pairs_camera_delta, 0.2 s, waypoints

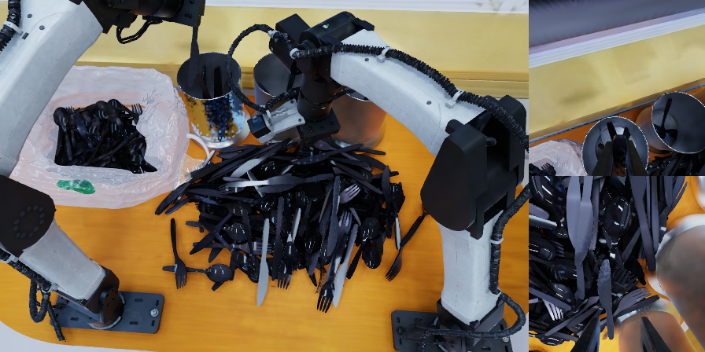R 81 -79 720, -3 42 91, -31 -87 39, 32. L -111 -286 607, 31 -33 89, 93 31 -21, 11. Camera 711, -2 -49 -87

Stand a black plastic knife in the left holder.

R: position x=+6 y=+15 z=+5 rotation rx=-4.5 ry=+2.0 rz=-3.3 grip=+1 | L: position x=+5 y=-16 z=+13 rotation rx=+2.5 ry=+0.5 rz=+0.8 grip=-11
